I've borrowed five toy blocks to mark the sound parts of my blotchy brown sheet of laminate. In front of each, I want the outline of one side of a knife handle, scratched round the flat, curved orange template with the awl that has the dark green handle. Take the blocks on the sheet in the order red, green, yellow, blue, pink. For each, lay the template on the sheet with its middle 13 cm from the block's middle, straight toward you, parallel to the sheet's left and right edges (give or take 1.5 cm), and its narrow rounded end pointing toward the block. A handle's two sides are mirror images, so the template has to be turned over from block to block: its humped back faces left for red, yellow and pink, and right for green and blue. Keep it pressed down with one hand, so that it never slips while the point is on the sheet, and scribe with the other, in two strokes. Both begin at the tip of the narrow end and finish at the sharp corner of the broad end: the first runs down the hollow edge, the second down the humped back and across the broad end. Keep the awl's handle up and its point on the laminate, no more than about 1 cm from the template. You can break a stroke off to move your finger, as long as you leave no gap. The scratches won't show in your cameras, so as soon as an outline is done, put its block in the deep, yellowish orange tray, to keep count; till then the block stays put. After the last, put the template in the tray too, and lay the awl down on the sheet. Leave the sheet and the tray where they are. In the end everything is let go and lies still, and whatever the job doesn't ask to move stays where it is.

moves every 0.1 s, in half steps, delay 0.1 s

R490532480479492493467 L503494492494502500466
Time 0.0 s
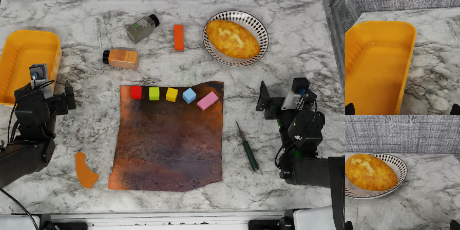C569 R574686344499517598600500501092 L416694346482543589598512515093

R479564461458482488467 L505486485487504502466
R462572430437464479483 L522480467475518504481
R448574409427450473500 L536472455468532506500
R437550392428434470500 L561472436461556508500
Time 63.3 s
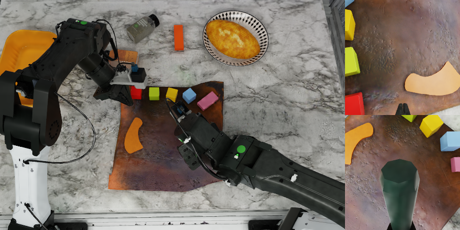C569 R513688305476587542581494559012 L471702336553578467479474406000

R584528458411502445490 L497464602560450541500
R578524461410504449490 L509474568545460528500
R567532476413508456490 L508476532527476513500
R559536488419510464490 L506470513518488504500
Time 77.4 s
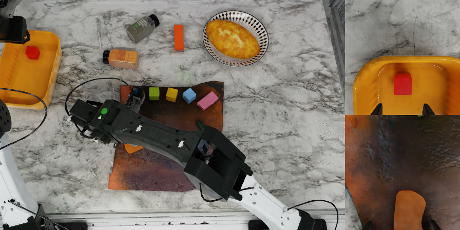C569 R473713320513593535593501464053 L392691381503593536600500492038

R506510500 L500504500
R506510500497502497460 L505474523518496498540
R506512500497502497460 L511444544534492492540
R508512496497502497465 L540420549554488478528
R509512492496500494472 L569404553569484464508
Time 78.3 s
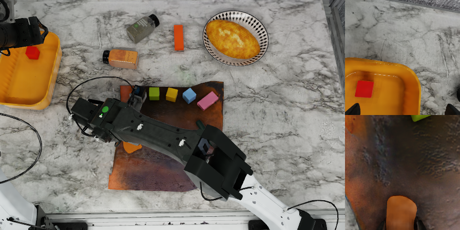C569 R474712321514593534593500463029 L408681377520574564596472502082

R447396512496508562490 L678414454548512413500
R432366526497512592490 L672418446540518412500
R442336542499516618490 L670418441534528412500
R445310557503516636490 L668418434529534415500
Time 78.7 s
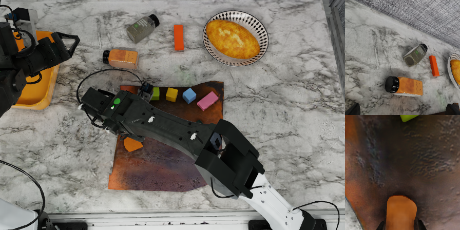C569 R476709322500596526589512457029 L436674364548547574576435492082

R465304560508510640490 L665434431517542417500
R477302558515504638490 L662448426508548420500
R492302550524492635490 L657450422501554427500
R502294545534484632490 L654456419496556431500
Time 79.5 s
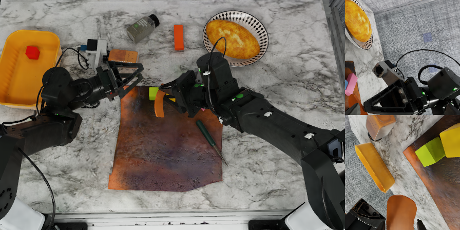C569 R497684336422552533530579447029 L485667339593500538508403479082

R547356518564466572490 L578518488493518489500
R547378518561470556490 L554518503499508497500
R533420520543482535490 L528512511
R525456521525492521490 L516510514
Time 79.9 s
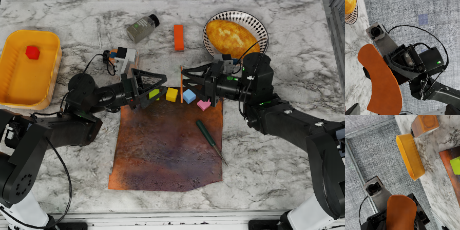C569 R509677343409521536506592462029 L497669334597496525500401485082

R506456508519492513490 L513514513
R491448501520492511490 L510516514
R485440495522490510490 L508516515
R483438494522490510490 L508516515
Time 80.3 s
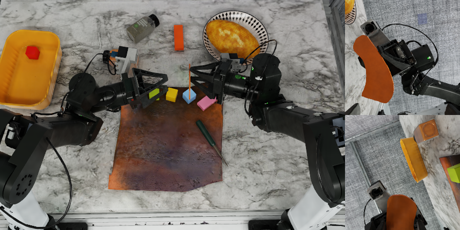C569 R513679346409518537503593462029 L498669334597496525500401484082

R485442495523490508490 L508516513
R483442494521490507490 L508512513
R484446497521492507490 L506504508
R489450501517494506490 L505496504
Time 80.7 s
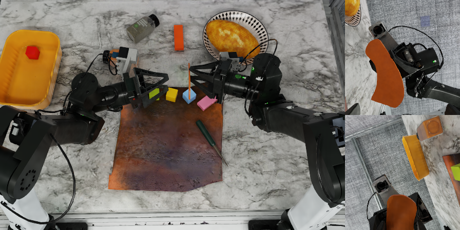C569 R513678345408516536502593464029 L498671336596497527501401485082

R493456502515496505490 L502494501
R495466503511498504490
R496478499506500502490
R498494499
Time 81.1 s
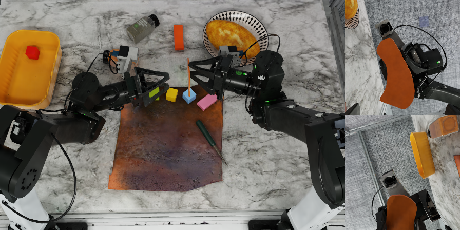C569 R512673346407511535501596471029 L498671336596496527501401483082

hold
R499506502
R501506503
R501506503
R501506503
R501506503
R502504501
R500504500
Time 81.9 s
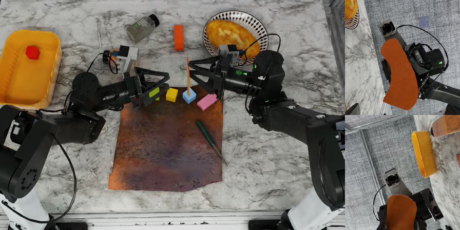C569 R512671346407510535500596472029 L498671336596496527501401483082

hold
hold
hold
L511498510500496500500
L523494520500492500500
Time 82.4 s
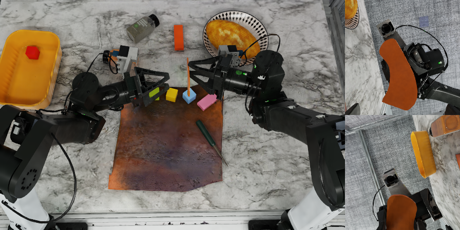C569 R512672346407511535500596471029 L498671336596496527501401483082

L544496521498492499500
L555504518495494503500
L554520510492496504500
L546528503490498505500
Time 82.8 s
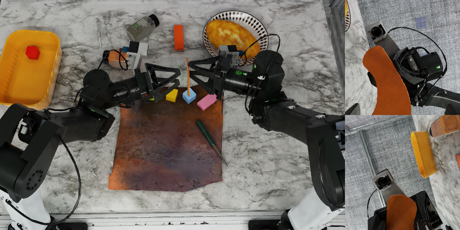C569 R512672346407511535500596471029 L506668337596494527499402481082

L529526501492498504500
L519516500495500503500
L509508505
L503506505
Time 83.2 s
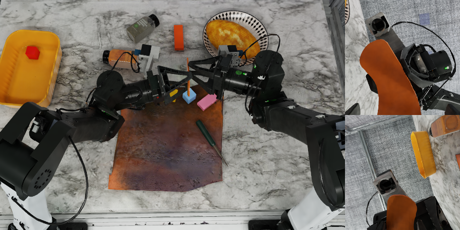C569 R512672346407511535500596471029 L512670336597496526500401483082

L500508506
L499512504
L499510504
L499510504
L499510504
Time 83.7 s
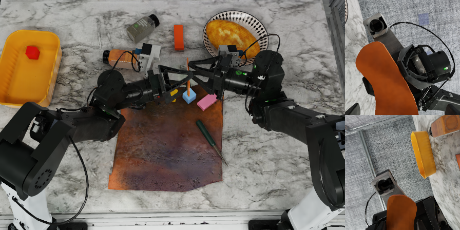C569 R512672346407511535500596471029 L512670337596495526500402483082

L499508504
L499504502
hold
hold
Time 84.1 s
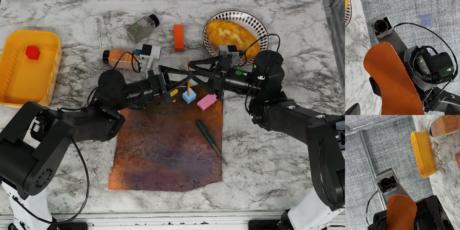C569 R512672346407511535500596471029 L512671337596496526501401484082

hold
L500498500502500501460
L500498500502500501460
L500498500502500501460
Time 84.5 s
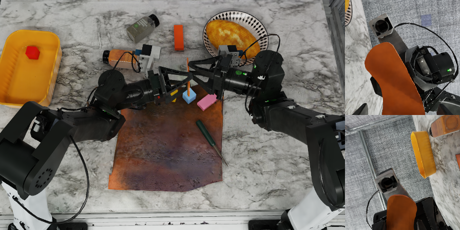C569 R512672346407511535500596471029 L512671337596497527501401484057

L499496497502500501460
L499496497502500501460
L499496497502500501460
L499496497
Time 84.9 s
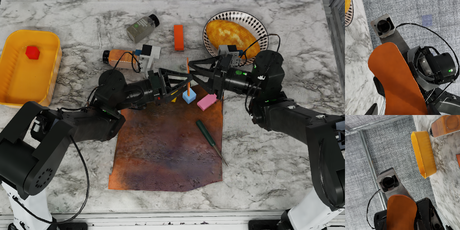C569 R512672346407511535500596471029 L512671337596497527501401485048

L499496497
L499496497
L498496499
hold
L501496498
L501496498
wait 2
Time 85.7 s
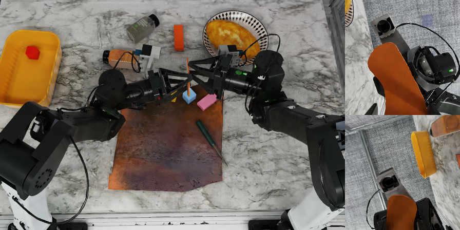C569 R512672346407511535500596471029 L512671337596497527502401484048

hold
hold
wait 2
R500502500500500500518
R500502500500500500518
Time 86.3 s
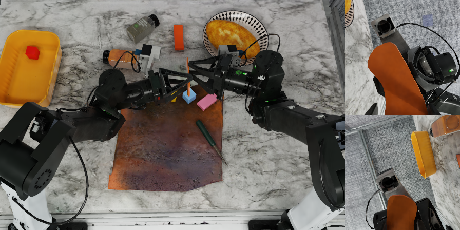C569 R512672346407511535500596471029 L512671337596498527502401484048

R502490494504496501516 L501496498
R504476487508494501500 L501496498499502497490
R522488478503494497500 L491488495
R537500470500494494500 L483482494503502499490
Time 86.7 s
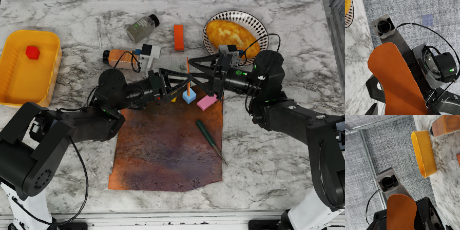C569 R512671345407511534501596472045 L512671337596498527502401483048

R559540456490498480500 L466512495492494512490
R572574448482502466500 L451552494480486527490
R570588431480502445500 L430606483466476552490
R563592420482498429500 L417644472455468571490
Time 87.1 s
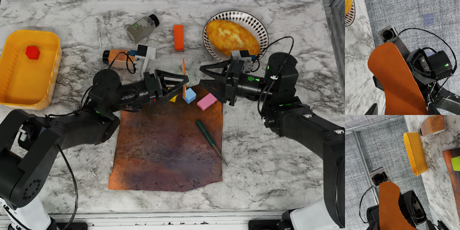C569 R520673340409520535509595469045 L508670335596503529508402484048

R554588408484490415500 L410650449455470590490
R553584406485482406500 L407644433459472602490
R549580411484468402500 L412622424468482607490
R544578412482458401500 L415606419471490611490
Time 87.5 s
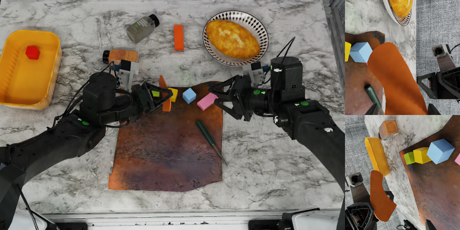C569 R527681330422553532544584467045 L497683329582541540544410502048

R542566419481448405500 L419590426478500611490
R542558425482444410500 L420572437484506611490
R542552432480438415500 L422568442485514609490
R541542434479434419500 L425568445485518609490
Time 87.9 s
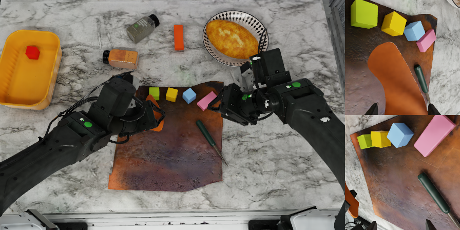C569 R530686322446583515581556482045 L490690319554576536581441504048

R539538439477430425500 L439566456487522601490
R538534443474428428500 L449566462490524598490
R538534443470426433500 L471564473494522576490
R535530446467424434500 L491560489499520559490
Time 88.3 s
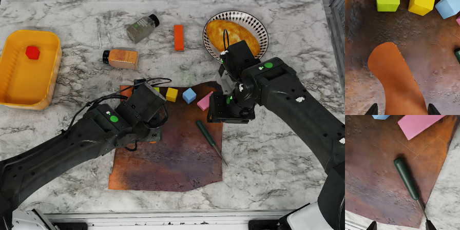C569 R530689317475597497596525511045 L488696313522593530598479492048

R532532448465430442500 L495574496497512539490
R528534448463436446500 L498586499496506526490
R521532456470452458500 L492582499494500517490
R513526468477466469500 L488574498494498513490
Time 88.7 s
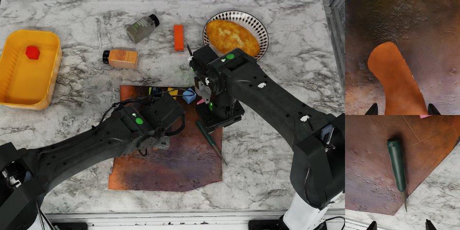C569 R530694313500599484592506539045 L490703312510595529599495484048

R507514479483484482500 L480560489491496514490
R504506487487496489500 L475550485490496516490
R509504486488500492500 L475542485491496514490
R512506483487500489500 L475538485491496514490
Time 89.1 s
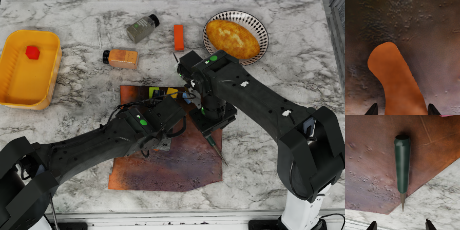C569 R528697312510598481586501550045 L490708313509596528599495484048

R515506482487500489500 L477536488491496514490
R515506482487500489500 L479534489491496514490
R515506482487500489500 L479534489491496514490
R515506482487500489500 L477534488491496514490
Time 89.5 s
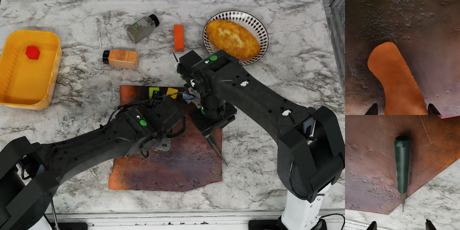C569 R528697312510598480586501550045 L490709312508596528599496484047

R512504483488500492500 L479528489494496513490
R511502487492500493500 L484516492495498509490
R505498491 L487508494
R503498497 L493506496
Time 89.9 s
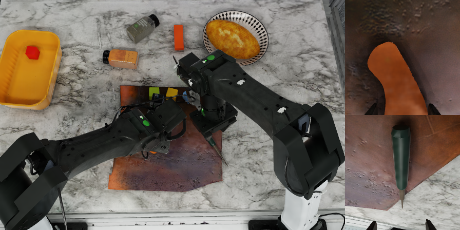C569 R530697310514596476586500550045 L488713311504597525599500484047

L494504498
L496502499
hold
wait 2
R490516511505500504494 L500500500501500498516
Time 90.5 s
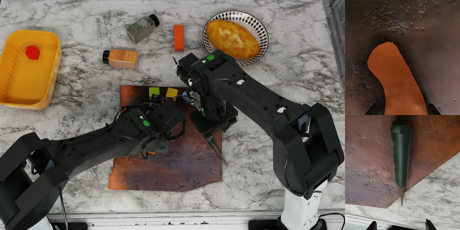C569 R530697310515596475586500550045 L487713311503597525599501485047

R482530521510500508494 L500500500501500498516
R480554523511500510500 L499494497500500500514
R481572519510500508500 L501484498
R489578507505500504500 L504458499501498498500
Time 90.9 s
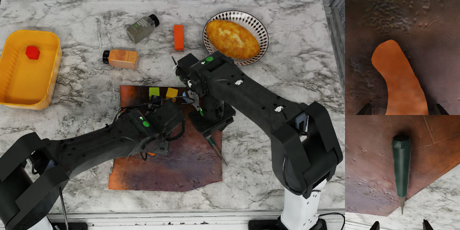C569 R529699312513597477586500550040 L487714310502597524599501485060

R492576499503500503500 L508432501502498494500
R500556494499502502500 L526402504504494476500
R503540491500502500500 L546380509508490458500
R502524494 L561376508510486427500
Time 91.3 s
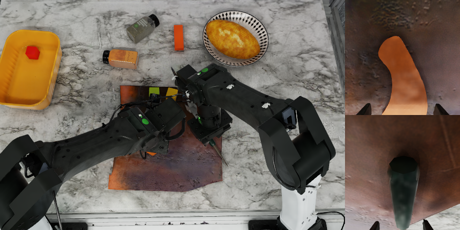C569 R529711310514596476586500551040 L487708310503597523599500486060

R503516492498502499500 L571384507508482406500
R502512494 L552402501508482389500
R501510496 L540414499508484380500
R499508496 L520448492508486395500
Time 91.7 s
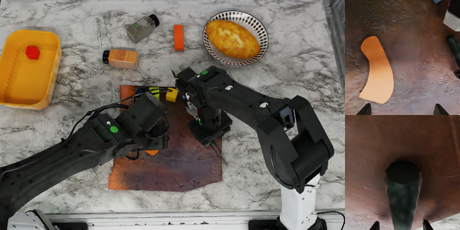C569 R530712310515596475586500551040 L490696308536589528593463496060

R499506496 L510468489506490411500
R499506496 L492496485504492444500
R499506496 L476514484499494470500
R499506496 L491494497504498480500
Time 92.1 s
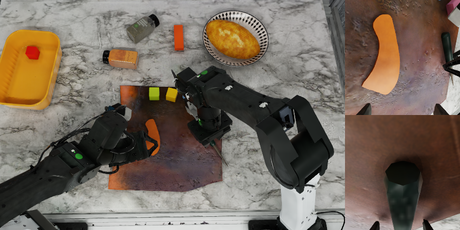C569 R530712310515596475586500551040 L484702302558576530578438509060

R499506497 L508474509508502484500
L520462515512504483500
L520460515512504483500
L518462515511504485500
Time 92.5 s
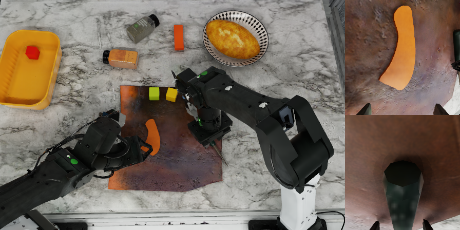C569 R530713309515596475586500551040 L482705301558576529577437511060

L518464515511504485500
L515470511510502489500
L510480508507502492500
L505488504
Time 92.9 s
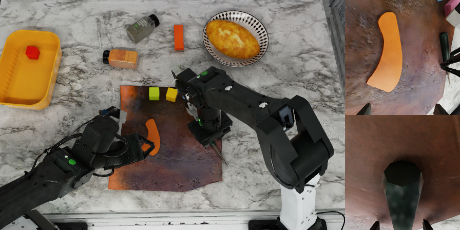C569 R530713309515596475586500551040 L483701302562571532573433508060

L501496503
hold
hold
hold
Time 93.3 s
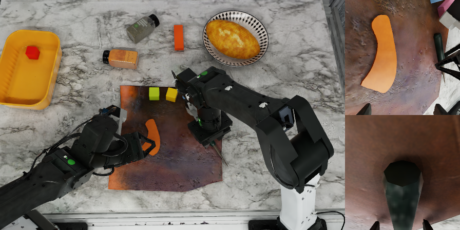C569 R530713309515596475586500551040 L484700302564570532572431507060

hold
R500504500502500501460 L502500501500500500460
R500504500502500501460 L501498503502500501460
R502504501502500501483 L506496508505500497460
R500504500500500500489 L510494514508500496477
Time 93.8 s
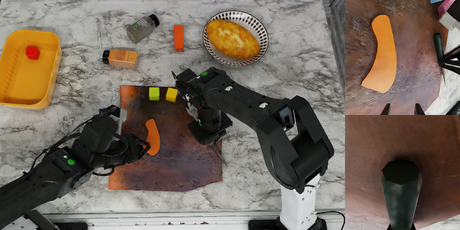C569 R530713309515596475586499550012 L484700302564570533572431507018

R500496500500500500489 L518502521508498494487
R503488499500500500489 L521514524509498492500
R499464502501500503490 L523536520506498496500
R498440506505500504490 L522548516
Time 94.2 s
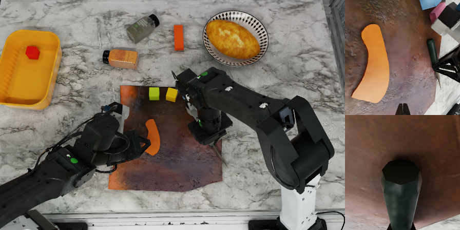C569 R530713309515596475587499550012 L486700305566566535570428504000

R478414527521502511490 L515556505499498502500
R461392548539502522490 L507558498496498505500
R433378568564502536490 L499552489493500508500
R414380581582502546490 L491550482490498511500
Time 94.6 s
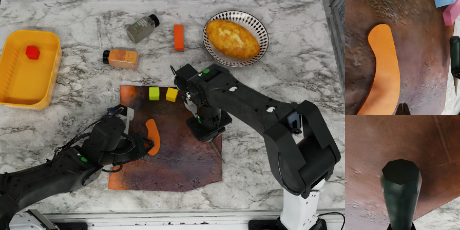C569 R527706312510598483587500549012 L488708307566567534570429505000

R401380587593504556490 L486544478487498513500
R395380587597504564490 L483542475487498513500
R393372586599506571490 L484538478489498513500
R390358588600506578490 L484538478489498513500
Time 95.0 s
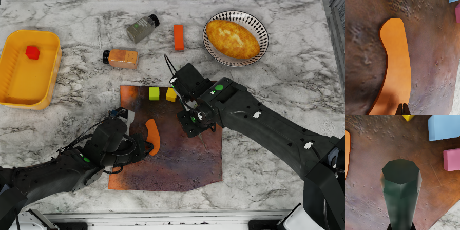C569 R516695317489598517586501550012 L487711306564569533572431507000

R392342584600508584490 L485534480490498511500
R393326580600508593490 L487530481490498509500
R399328574598508598490 L489528482490498509500
R404330565596508604490 L489528484491498508500
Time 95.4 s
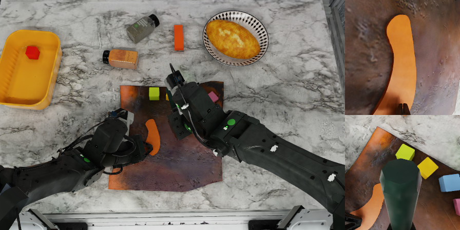C569 R503686323461577551585508552012 L487712305563571532573432508000

R420340551590508604490 L489528484491498508500
R430342540586508607490 L491526484493500508500
R444394528569506589490 L489524484493500508500
R456444517554504571490 L488524485493500508500
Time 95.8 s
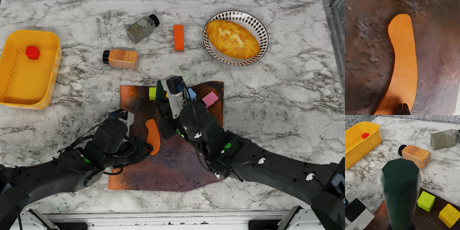C569 R491680328440536571580522556012 L487712305563570532572431508000

R473482504535502546490 L486524485491500508500
R486498497519500525490 L486524485491500508500
R495474496514500515490 L488522485491500508500
R499464497511502512490 L488520485491500508500
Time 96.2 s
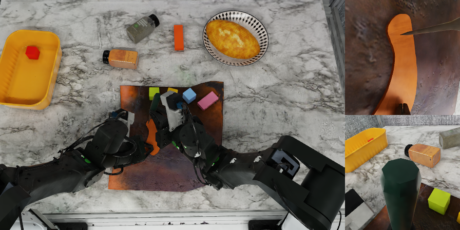C569 R488691326436526572577526559012 L487712305563570533572431508000

R498462499511502510490 L488520485491500508500
R497460501511502510490 L488520485491500508500
R496452507513502513490 L488520485491500508500
R495452509511502512490 L488520485493500508500
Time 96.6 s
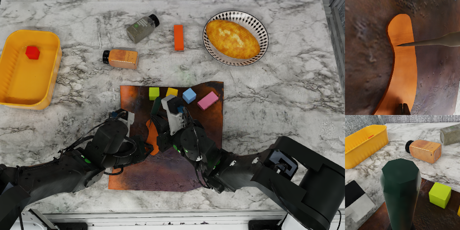C569 R489693324435526572576526559012 L487712305563570533572431508000

R495452509511502512490 L488520485491500508500
R495454509511502512490 L488520485491500508500
R495454509511502512490 L488520485491500508500
R495454509511502512490 L488520485491500508500
R495456509511502510490 L488520485491500508500
R495462509509502510490 L488520485491500508500
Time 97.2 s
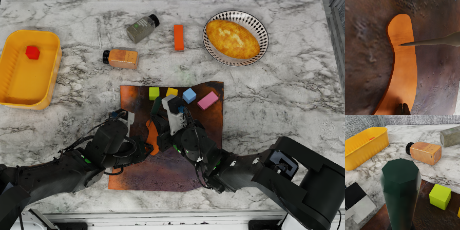C569 R489691324435524572576526559012 L487713305563570533572431508000

R496474507506502506490 L488520485491500508500
R496486505 L488520485491500508500
R497492503 L488520485491500508500
R497494503 L488520485491500508500
